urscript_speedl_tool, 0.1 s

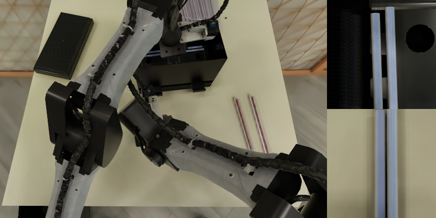R -9 627 202, -9 87 49, 98 -1 19, 12. L 65 533 404, 33 89 32, 12 30 -95, 22. Camera 641, 4 93 37, 100 -4 0

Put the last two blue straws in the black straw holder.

speedl(in_tool([-0.019, 0.050, -0.094, 0.17, 0.06, -0.66]), a=5) # right
rq_move(226) # right
speedl(in_tool([0.048, -0.031, -0.109, 0.25, 0.12, 0.13]), a=5) # left
rq_move(193) # left
